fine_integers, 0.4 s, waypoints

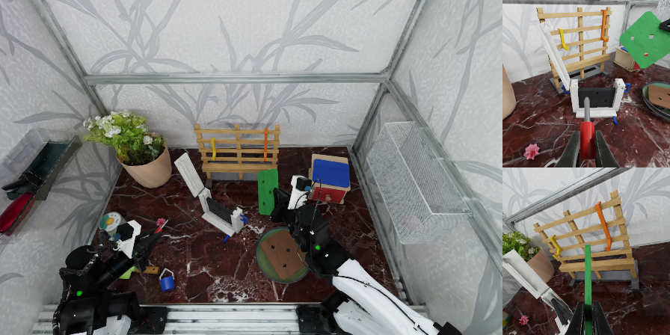R 297 -142 280, 92 36 -15, 28 -88 -39, 6. L 185 217 231, 80 -56 -21, -58 -82 0, 12. Camera -111 -71 898, 63 1 -78, 0 -100 -1
29704,-14195,27968,-20723,356,-16447,590,18485,21749,23052,20875,-6585,16802,1226

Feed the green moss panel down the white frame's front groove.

29664,-8666,30197,-21969,-4405,-14523,0,18485,21751,23047,20879,-6584,16797,0
